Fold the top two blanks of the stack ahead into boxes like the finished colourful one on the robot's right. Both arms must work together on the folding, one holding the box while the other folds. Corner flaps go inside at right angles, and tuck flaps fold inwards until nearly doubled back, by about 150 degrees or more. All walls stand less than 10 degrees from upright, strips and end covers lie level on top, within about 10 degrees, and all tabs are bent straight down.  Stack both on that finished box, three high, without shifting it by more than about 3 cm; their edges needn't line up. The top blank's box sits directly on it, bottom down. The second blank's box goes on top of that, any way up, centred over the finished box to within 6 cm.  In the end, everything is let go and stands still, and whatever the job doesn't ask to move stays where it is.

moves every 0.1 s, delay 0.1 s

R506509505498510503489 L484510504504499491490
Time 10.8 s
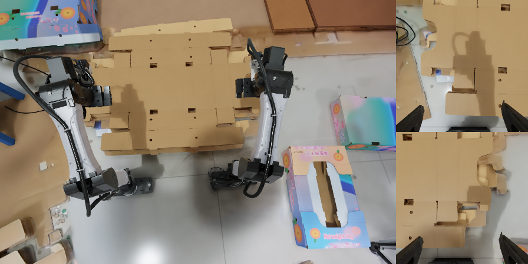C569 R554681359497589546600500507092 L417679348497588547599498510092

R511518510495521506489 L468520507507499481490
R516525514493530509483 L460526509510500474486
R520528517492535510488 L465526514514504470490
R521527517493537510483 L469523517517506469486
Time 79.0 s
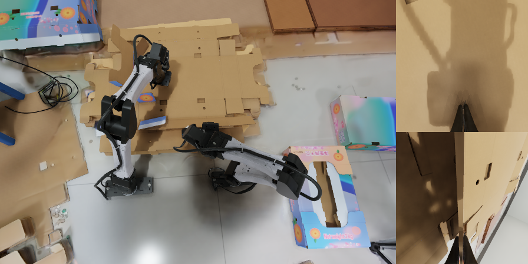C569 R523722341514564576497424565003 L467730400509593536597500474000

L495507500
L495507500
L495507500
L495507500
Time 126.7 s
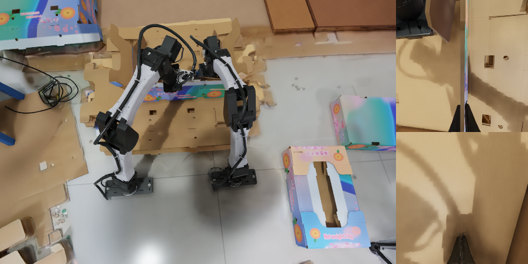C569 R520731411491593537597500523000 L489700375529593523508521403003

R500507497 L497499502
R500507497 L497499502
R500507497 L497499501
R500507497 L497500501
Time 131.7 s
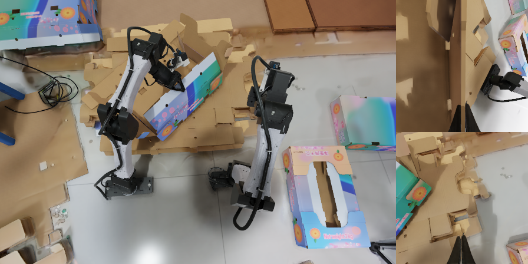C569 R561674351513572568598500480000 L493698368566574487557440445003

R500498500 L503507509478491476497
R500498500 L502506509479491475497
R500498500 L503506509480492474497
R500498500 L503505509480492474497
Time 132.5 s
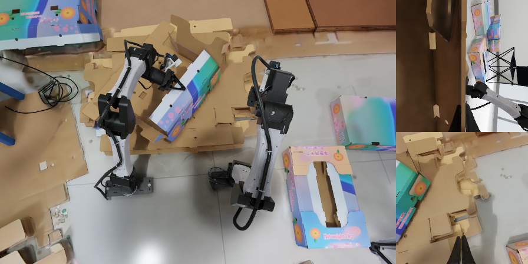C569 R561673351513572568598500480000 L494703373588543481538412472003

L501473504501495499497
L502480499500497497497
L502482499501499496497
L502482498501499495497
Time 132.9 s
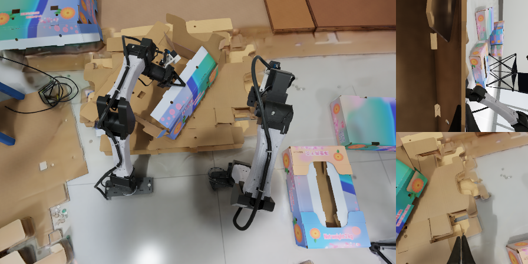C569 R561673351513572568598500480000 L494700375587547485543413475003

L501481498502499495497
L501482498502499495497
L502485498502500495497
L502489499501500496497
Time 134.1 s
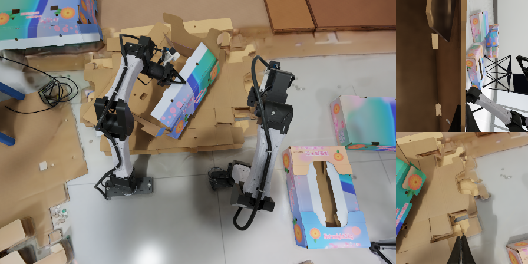C569 R561673351513572568598500480000 L494695375589543487539411476003

hold
hold
L500502500
L500502500
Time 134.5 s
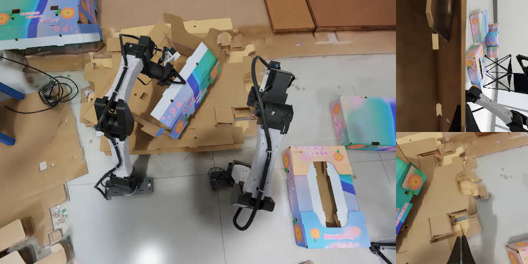C569 R561673351513572568598500480000 L494695375589543487539412475003

L500502500
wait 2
L500495505502492501497
L500487511504485502497
L498486513499478502497
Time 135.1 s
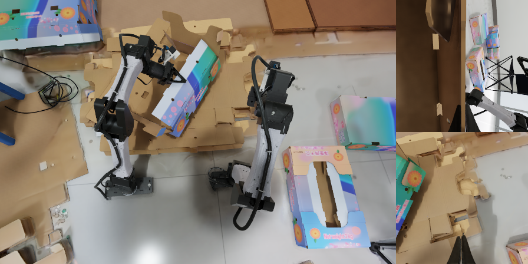C569 R561673351513572568598500480000 L494695378590543492539413470003

L497487516493474502497
L498498519488472501497
L498508522484470501497
L500514522483469501497
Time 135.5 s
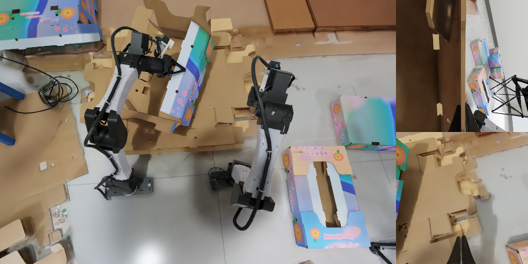C569 R561673351513572568598500480000 L494687386590540517544415470003

L501513523484469500497
L499510523487468499497
L496508524488467499497
L493508524489466498497
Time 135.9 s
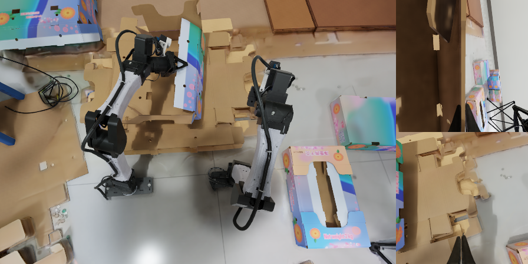C569 R561673351513572568598500480000 L496688393584540536547413487003

L491507525491466498497
L489507523493465498497
L488507521494465498497
L486505520495465498497
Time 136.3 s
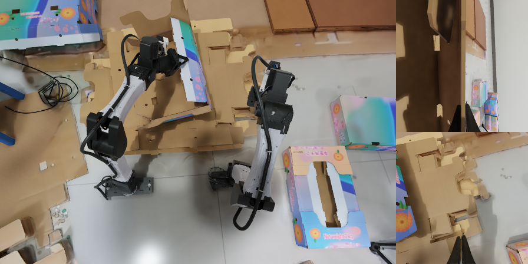C569 R561673351513572568598500480000 L496689399573540555547412503003

L485504519496465498497
R489509494501493492514 L483503519497464498497
R478517488501485484507 L482502517498463497497
R471525483500480478506 L481502517498463497497
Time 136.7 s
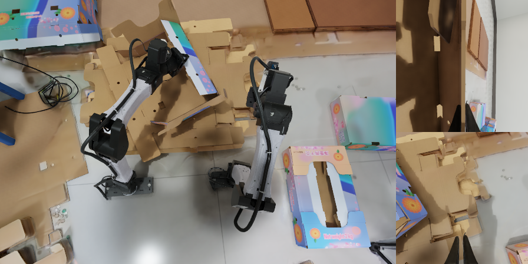C569 R559674351512571569599497485006 L496689404557541571543411517003

R474527482500480474500 L480503517499463497497
R477529483500481473507 L480502518499463497497
R480530484500482472505 L480501520500463497497
R481528485502483472507 L482501522501462497497
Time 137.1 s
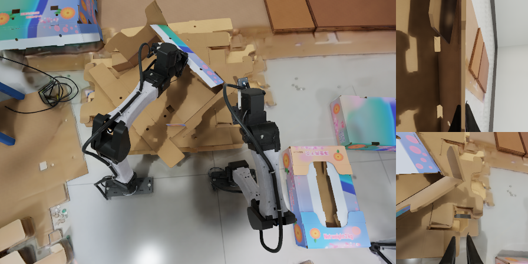C569 R546682343507567574596474514012 L495688406536542583536411529003

R482526486503484472505 L482504523501462498497
R483526486504485472507 L481507522500462498497
R484526487505486472505 L481506521501462497497
R483524488507487474507 L479504518503462497497
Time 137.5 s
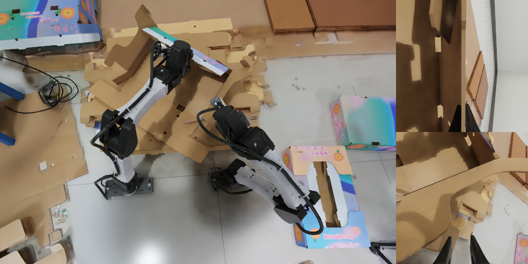C569 R535692337504566575575449541021 L494688411512543590526412538003

R481523489508487475505 L478504515503461496497
R477524490508486476508 L477504513504461496497
R474524490508485478505 L478503512506461496497
R473524489507484479507 L482502509507470497497
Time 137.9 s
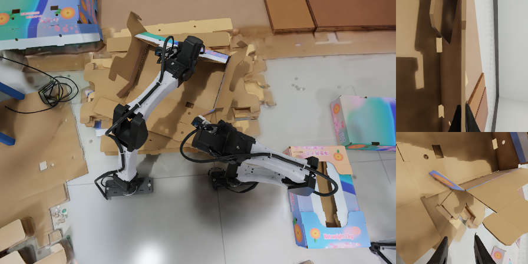C569 R527700331504562578545429554030 L491688415487545588515413547003

R473525488506483478505 L485502505507478497497
R473526487506482477508 L488502503506485498497
R473526486505480477505 L491503502505488498497
R484518492505487485500 L493506502504490499497
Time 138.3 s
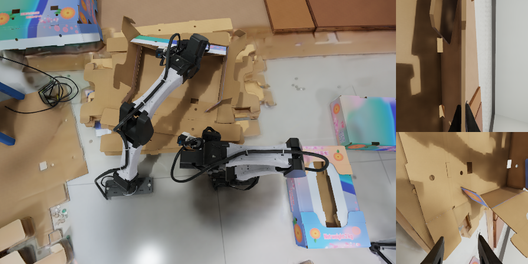C569 R516708326501559580513420559040 L489687416475543587507411546003

R494509498504493492500 L494507502503491499497
R500503501504497497500 L495507502503492499497
R500503502503498498500 L496505501502494499497
R501503502503499498500 L497501500502496500497
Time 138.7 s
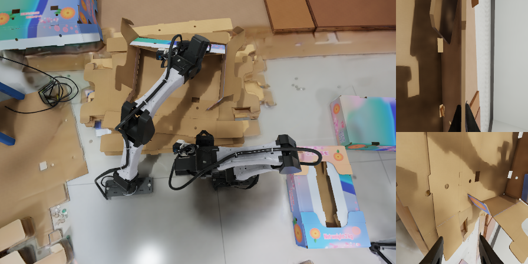C569 R513711324500558581500419558041 L488689417470541586504410544003

R501503502503499498500 L498498500
R501502501
hold
hold
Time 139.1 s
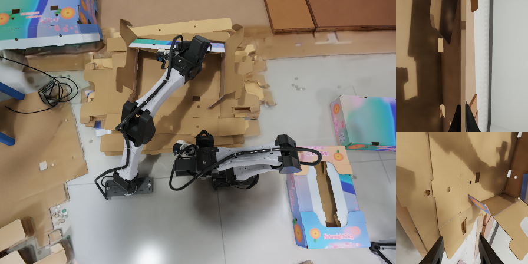C569 R513711325500557582498418557041 L487689417467540586502410543003

hold
hold
hold
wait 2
L501508502500500500497
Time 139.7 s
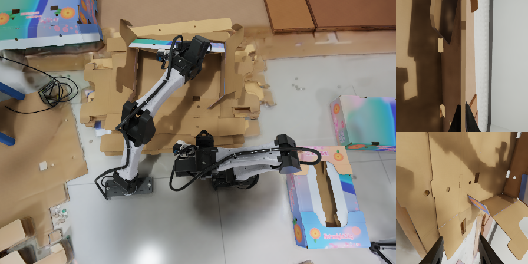C569 R513711325500556583498417556041 L487689417467540586502410543003

L502515504501499500497
L501524505501498501497
L499534504499497503497
L499537503498497503497
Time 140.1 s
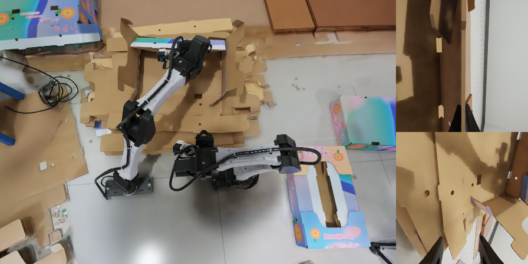C569 R513711325500556583498417556041 L488689419467536587499407538003

L498534502498497503497
L497530500498496502497
L496524498498497502497
L496522498498497502497
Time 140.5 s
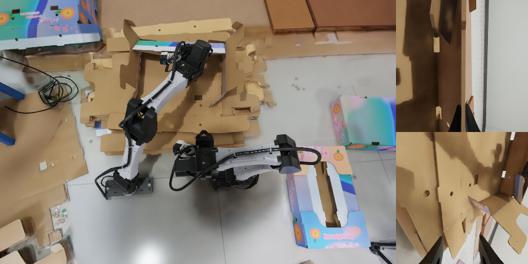C569 R513711325500556583498417556041 L489695421466534587500407537003

L496522498498497501497
L497524499498497501497
L497526499498497501497
L497528499498497501497
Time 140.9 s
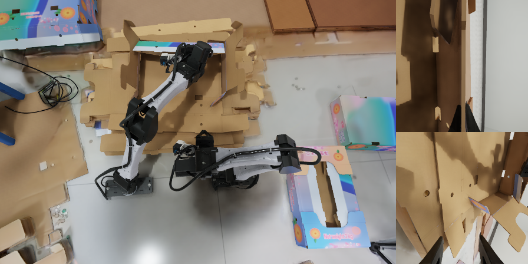C569 R513711325500556583498417556041 L488696421464533587500406535003

L497526498497498501497
L497523497496498501497
L497521496496498501497
L497520496496498501497
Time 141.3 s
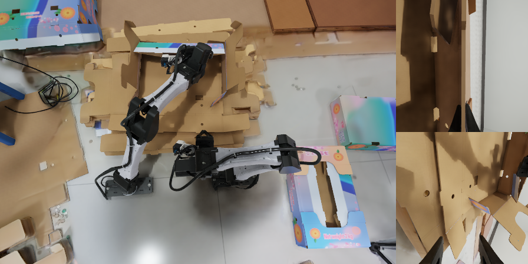C569 R513711325500556583498417556041 L489698422464532587499406534003

L497519496497498501497
L496518496497498501497
L496516497497499502498
L496510498
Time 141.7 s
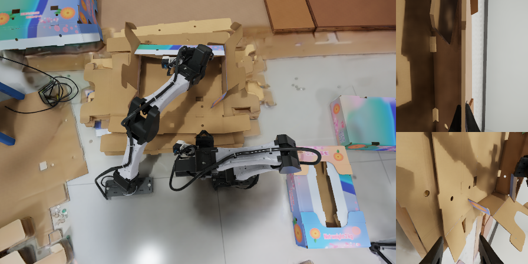C569 R513711325500556583498417556041 L489701421463533587499407536003

L497506500
L497502500
L498501500
L498501500
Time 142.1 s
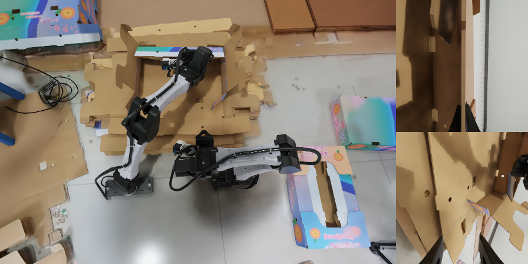C569 R513711325500556583498417556041 L488703421463534586499407537003

hold
hold
hold
hold
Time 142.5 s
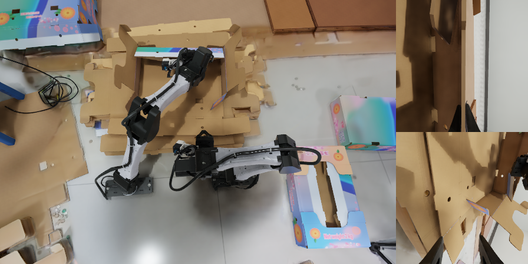C569 R513711325500556583498417556041 L488703421462534586500407537003

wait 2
R505508505503501500500
R509517510506502499500
R514521515509502498507
R516518518511502497507
R517515518512502496506
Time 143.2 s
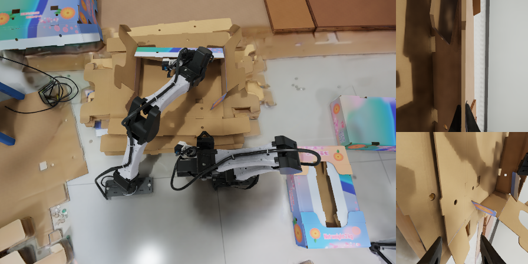C569 R515719327500553585500415553046 L488703421462534586500407537003

R516512517511502495500
R513507514510502496500
R509504510507501496500
R506505508505500497500
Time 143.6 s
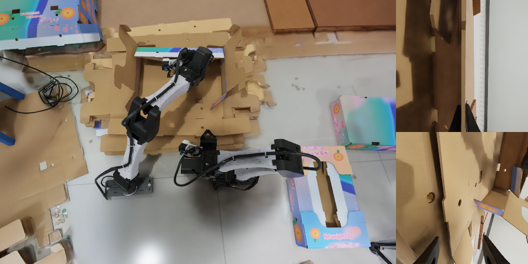C569 R518726331503546589500411546049 L488703421462534586500407537003

R505505507504500497500
R505505505503500496500
R504504505503500497500
R504504505502501498500
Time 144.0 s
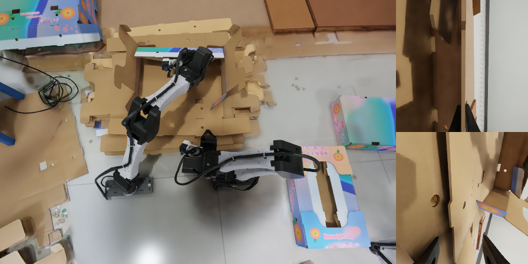C569 R518728332502544590500410544049 L488703421462534586500407537003

R505507504501501497500
R506510503500501497500
R506510502499501496500
R507509501497501496500
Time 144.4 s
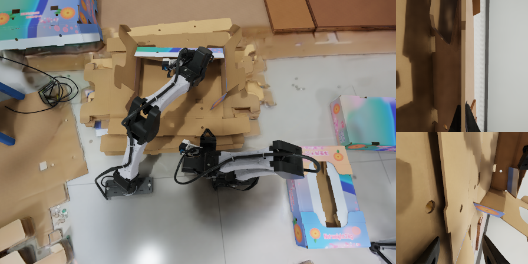C569 R518728333501540592501408540049 L488703421462534586500407537003

R507509500496501496500
R506509500496501496500
R507509499496501497500
R507509499497501497500
R506509499497501497500
R506509499497501497500
R506508499497501497500
R506508500497501497500
R506508500497501497500
R506508499497500496500
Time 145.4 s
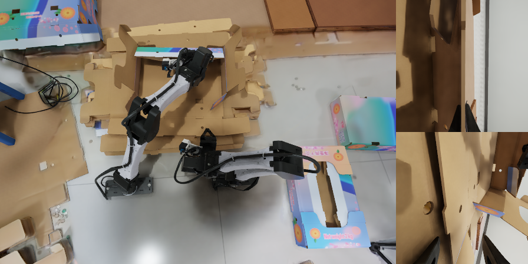C569 R518728334502540592502408540049 L488703421462534586500407537003

R505507499497500496500
R505507499497500496500
R505507499497500497500
R505507499497500497500
R505507499497500496500
R505507498497500496500
R505507498497500496500
R504507499497500497500
R504507499497500497500
R504507498497500497500
R504504502497500497500
R503502505497500497500
R504502508497499496500
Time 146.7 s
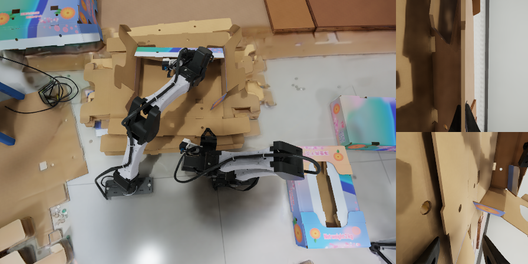C569 R519728334503540591503408540049 L488703421462534586500407537003

R502501510498498496500
R501501511498497496500
R500501511498497495500
R499496514498497495500
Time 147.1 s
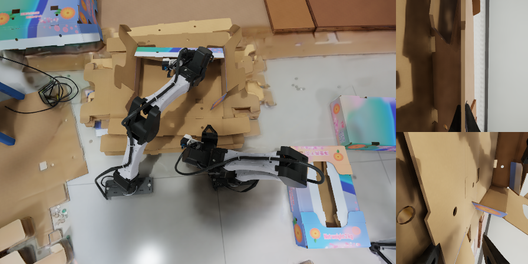C569 R520729338504541591504409541049 L488703421462534586500407537003

R498491517499497495500
R498493514498496495489
R497496509498496496489
R496495506499497498495
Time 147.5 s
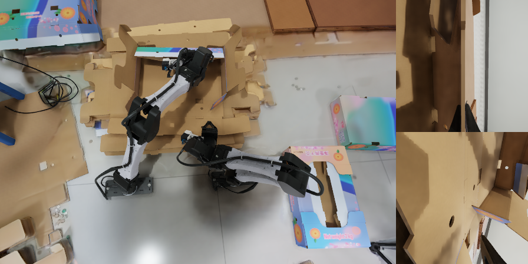C569 R520730343505545589500411545042 L488703421462534586500407537003

R496495506500498500489
R496496507500499501488
R496494506501499501494
R496492505502500501472
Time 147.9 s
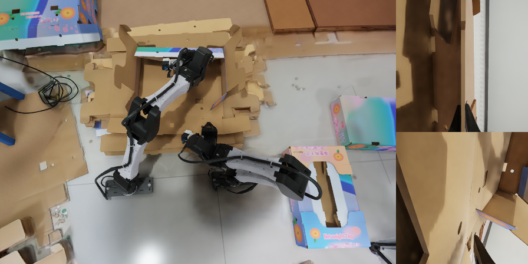C569 R520731344504548588498412548028 L488703421462534586500407537003

R496491503503500501472
R497488504504501501491
R498494501
R498494501
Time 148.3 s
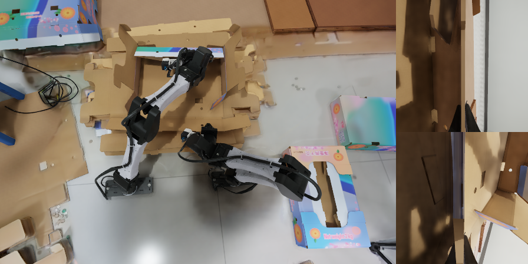C569 R520730345503547588501412547003 L488703421462534586500407537003

R498494501
R498494501
R498494501
R498494502
R499494502
R499495501
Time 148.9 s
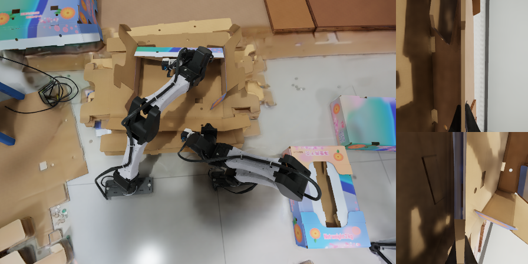C569 R520730345503547588501412547003 L488703421462534586500407537003

R499495501
R499495501
R499495501
R500495501
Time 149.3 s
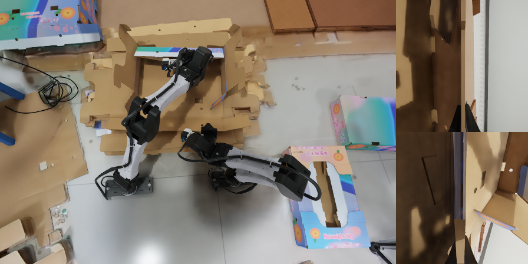C569 R520730345504548588501412548003 L488703421462534586500407537003

R500496501
R500496501
R500496501
R500496501
R500497501
R500498501
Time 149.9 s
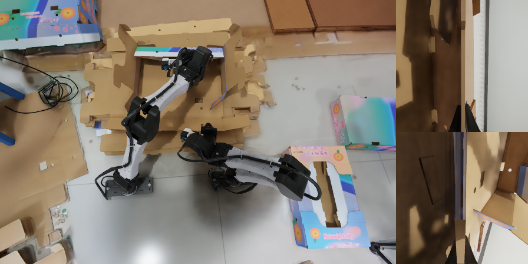C569 R519730345504547588500412547003 L488703421462534586500407537003

hold
hold
L500502504506499500498
L500503507512499500497
R499502499 L498507508516499502497
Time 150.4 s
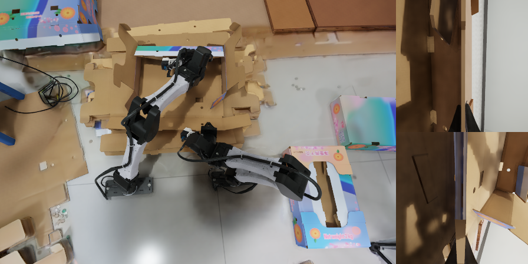C569 R520728345505545589499411545003 L488702422463530588498405532003

R498505498498499502498 L497510507516499503497
R498505498497499503498 L498512506515499504497
R498506498497499503498 L499516506513499505497
R497506498497499504498 L500525505512499505497
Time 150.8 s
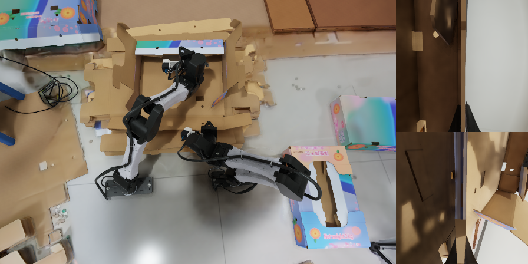C569 R520727346506544590497410544003 L488700425463508593496400507003

R498506498497499503498 L500529504512499505497
R498506498497499503498 L501529503512499505497
R498506498497499503498 L501527502512499505497
R498505498498499502498 L501522502506500505497
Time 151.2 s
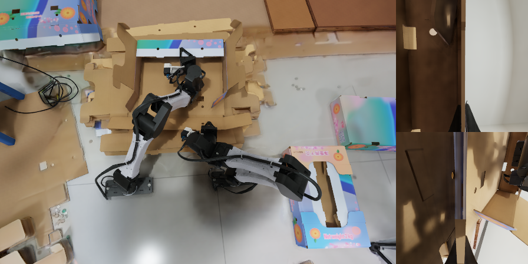C569 R520728346506545589498411545003 L489703426462488592496401485003

R498504498 L502518502501500505497
R500503499 L502509502500501503534
L503507501500501502534
R502500500 L504507502500502500521
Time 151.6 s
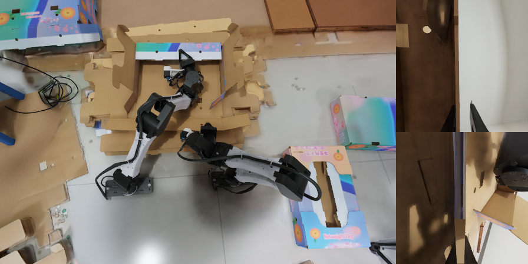C569 R519729345503548588499412548003 L487707426460484590501401483025

R503500500 L504507502
R503500500 L503507502
R503500500 L503507502
R503499501 L503504496497505499500
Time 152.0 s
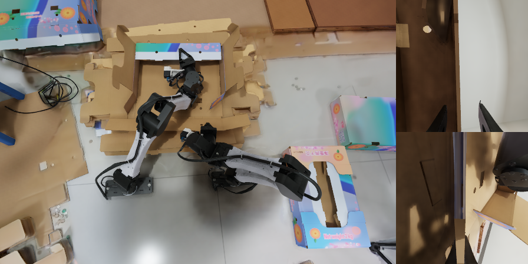C569 R519729345503547588500412547003 L487707426460484590502401483035

R503500501 L502500490494508500500
R503500501 L500494483492509500500
R502499501 L498475480495510497500
R502499501 L496463476500516495500
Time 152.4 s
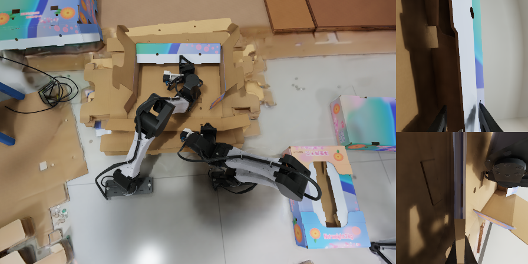C569 R519730345503547588500412547003 L487717423467495594507400497035

R502499501 L495465471503523495500
R502498501 L496475469503527497500
R502499500 L496481471503529498500
R502499500 L495479478501523509500
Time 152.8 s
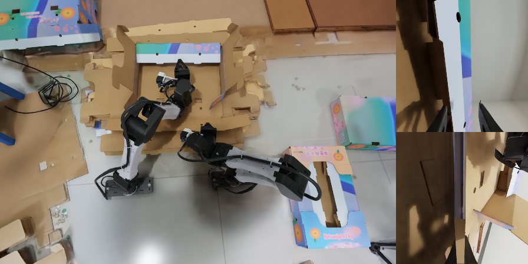C569 R519729345503547588499412547003 L486712413488497599504400497035

R502499500 L496476482501517519500
L497472484502513528500
L494473485502510533500
L491475485502508536500
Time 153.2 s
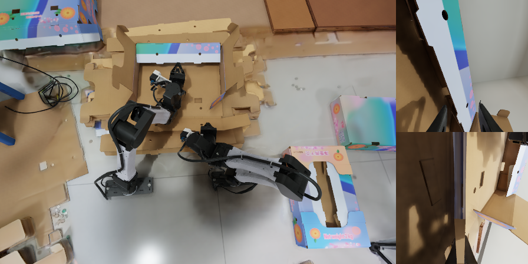C569 R519729345503547588499412547003 L485710408506499600521402498035

L489475485503507537500
R501497502495501500498 L489475484503507537500
R501495503489501500498 L488475484504506537500
R498492504485500502498 L487475483504506537500
